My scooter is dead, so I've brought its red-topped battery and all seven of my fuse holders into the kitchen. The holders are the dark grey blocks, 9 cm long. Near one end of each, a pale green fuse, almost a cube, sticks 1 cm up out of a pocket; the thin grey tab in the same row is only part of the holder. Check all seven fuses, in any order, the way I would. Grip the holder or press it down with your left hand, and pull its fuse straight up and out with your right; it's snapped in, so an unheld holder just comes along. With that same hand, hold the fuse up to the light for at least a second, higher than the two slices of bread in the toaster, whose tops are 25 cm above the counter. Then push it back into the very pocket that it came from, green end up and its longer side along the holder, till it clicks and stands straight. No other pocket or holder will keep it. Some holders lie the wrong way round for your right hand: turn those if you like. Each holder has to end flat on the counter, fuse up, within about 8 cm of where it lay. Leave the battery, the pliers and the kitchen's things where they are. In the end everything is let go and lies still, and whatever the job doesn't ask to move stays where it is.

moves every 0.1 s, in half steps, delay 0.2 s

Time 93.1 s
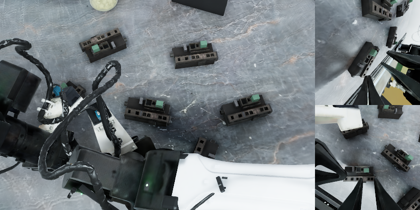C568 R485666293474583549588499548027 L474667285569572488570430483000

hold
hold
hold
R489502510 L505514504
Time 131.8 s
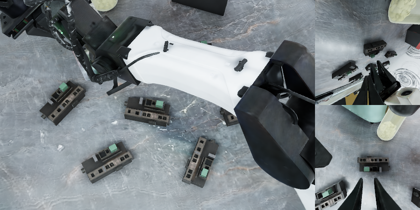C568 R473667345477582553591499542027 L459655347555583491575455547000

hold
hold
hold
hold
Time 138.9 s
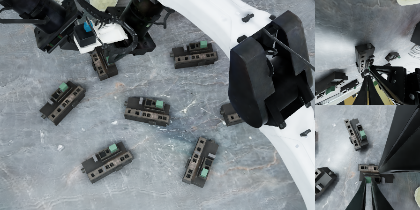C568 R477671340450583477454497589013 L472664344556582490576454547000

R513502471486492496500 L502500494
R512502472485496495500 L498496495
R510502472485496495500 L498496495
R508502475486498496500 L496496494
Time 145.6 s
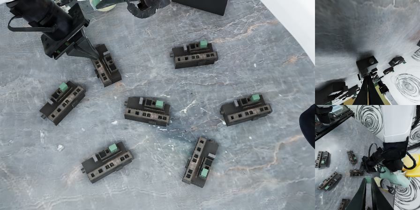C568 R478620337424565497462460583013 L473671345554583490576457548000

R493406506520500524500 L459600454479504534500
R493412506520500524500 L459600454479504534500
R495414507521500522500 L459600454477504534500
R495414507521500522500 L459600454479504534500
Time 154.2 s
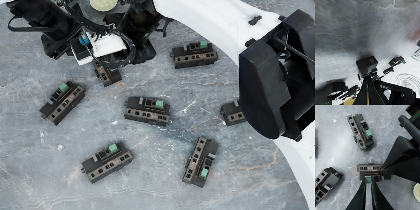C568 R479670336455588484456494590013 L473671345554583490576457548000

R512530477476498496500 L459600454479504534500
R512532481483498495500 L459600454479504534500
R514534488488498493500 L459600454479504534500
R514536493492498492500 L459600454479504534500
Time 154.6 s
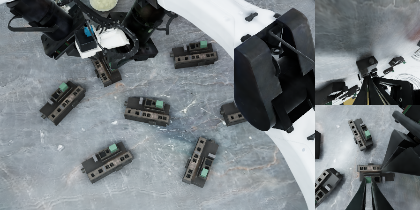C568 R479671336451584476457501590013 L473671345554583490576457548000

R515538500495500491500 L459600454479504534500
R515538500495500491500 L459600454479504534500
R515538500495500491500 L459600454479504534500
R515538500495500491500 L459600454479504534500
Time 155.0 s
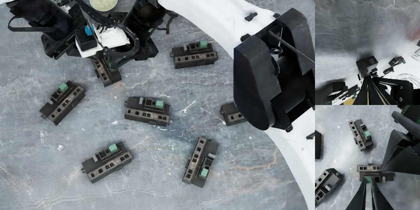C568 R479671337451583475457501590013 L473671345554583490576457548000

R515538500498500490500 L459600454479504534500
R515538500498500490500 L459600454479504534500
R515538500498500490500 L459600454479504534500
R515538500496500489500 L459600454479504534500
R515538500498500490500 L459600454479504534500
R515538500498500490500 L459600454479504534500
R511526500498500495515 L469574465483502523500
R504512500499500497515 L481548479489502515500
R500498500500500500511 L490526489495502507500
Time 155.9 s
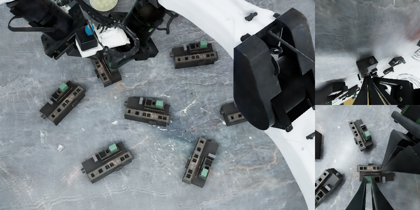C568 R479671337451583475457502590016 L473671345554583490576457548000

R499492502 L496498494497500503500
R499488502 L500470500498500499500
R499482502 L507442505502500494500
R499442502 L506400507502500494500
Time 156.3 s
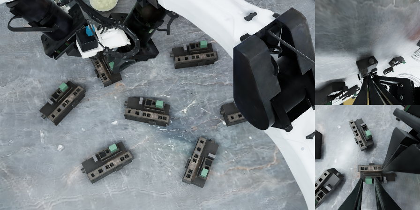C568 R479671336451583475457502590027 L473671345554583489576457549000

R499404502 L509364510508500492500
R515388491 L502366501508500492527
R539398471 L493384486505500493527
R560416452490498493500 L487404475503500493517
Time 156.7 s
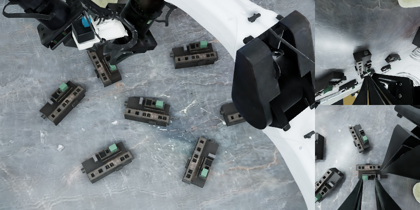C568 R478663339449583478457498590027 L473662346553584488576458549005

R549424462494498498500 L491426481505502493500
R550406469 L487428484508502492500
R557400468505500504500 L485424485510502491500
R567398461 L481418483512502492500
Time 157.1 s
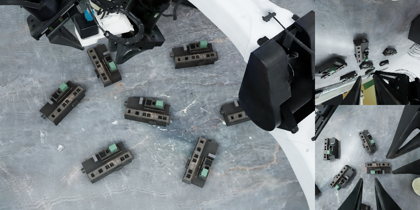C568 R483657333453584473457504590027 L471654342553584486576460551026

R549412473504498506500 L487424490515502491500
R553418468504498506500 L485428485513502490500
R561428461 L484434482512502492500
R570430454 L479434478512502492500
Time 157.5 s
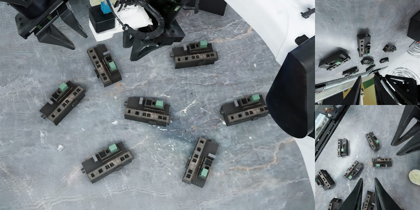C568 R490647330452584474458503591027 L468648340553584486576460551026

R557428464504498506500 L485440480510502491500
R548436469506498507500 L485452478509502493500
R545452467504496506500 L488462477508502492500
R544464464 L488468477508502492500
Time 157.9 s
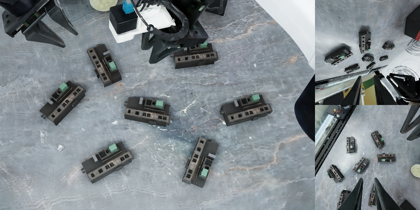C568 R499641325452584474458504591027 L465643338553584488576459550026

R539464471504498506500 L488466482509502493500
R532462477506498507500 L493464486509502493500
R526460481508498508500 L494464489509502493500
R522462485508498508500 L496466489509502493500
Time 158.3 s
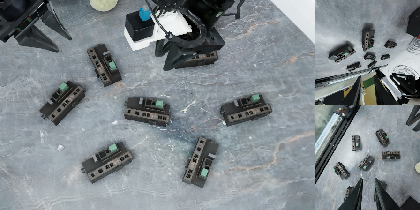C568 R505640321453584473457506590027 L463643335553584487576459550026

R522464485506498507500 L494468489509502493500
R522466485506500507500 L494466489509502493500
R522466484506500507500 L496466489509502493500
R517466486506498507500 L497466492511502494500
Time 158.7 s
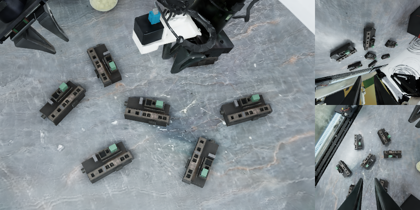C568 R507639320453584473457505590027 L462643334553583487576459550026

R510464491508498508500 L499468493509502493500
R507466494506498507500 L501468494509502493500
R507468494506500507500 L502470496509500493500
R507468494506500507500 L502470496509500493500
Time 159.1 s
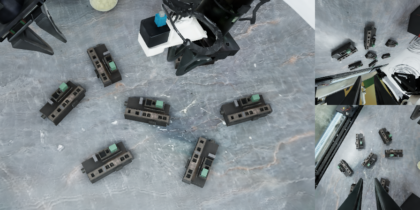C568 R509639319453584473457505590027 L461642333554583487576459550026

R507468494506500507500 L502472496509500493500
R505472493504500506500 L503482499507500494500
R503480493 L503494499
R499492493
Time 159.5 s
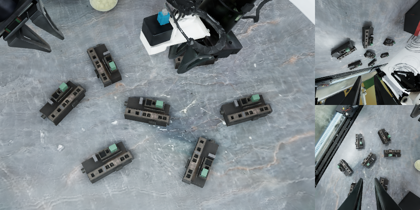C568 R510637319452584475457502590027 L461639333555583490576456548026

R498498495 L501504503
L501502503
L501502503
L500502504
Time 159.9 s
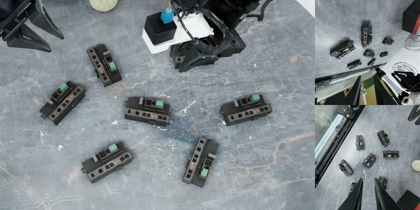C568 R510635318451584475457501590027 L461638333556582490575454548026

L501502503
L501502503
hold
hold
hold
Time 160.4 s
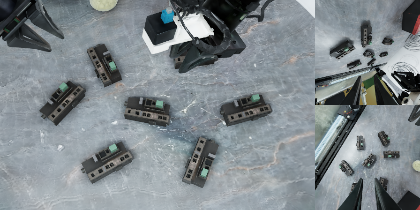C568 R510635318451583475457502590027 L461638333556582491575454548026

hold
hold
hold
hold
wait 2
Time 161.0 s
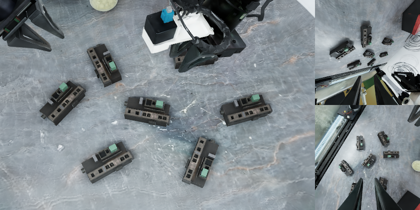C568 R510634318451583475457501590027 L461638333556582491575454547026

hold
hold
hold
hold
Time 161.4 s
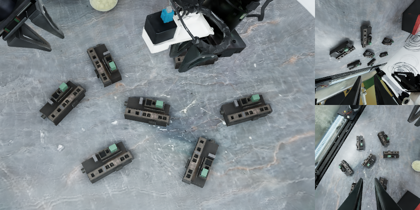C568 R510634318451583475457501590027 L461638333556582491575454547026

hold
hold
hold
hold
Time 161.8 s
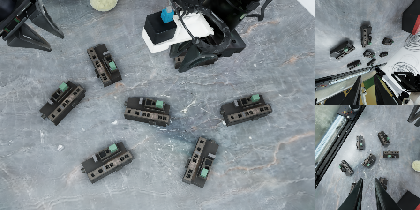C568 R510634318451583475457501590027 L461638333556582491575454547026

done
